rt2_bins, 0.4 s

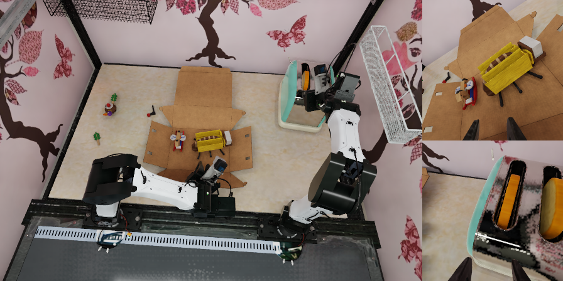R 430 -369 224, 78 15 -61, 24 -97 7, 38. L 170 -3 120, 94 3 -33, -16 -83 -53, 27. Camera -184 -35 915, 50 1 -87, 6 -100 2

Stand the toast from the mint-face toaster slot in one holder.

0 140 100 134 141 118 96 149 128 128 128 128 128 128 181
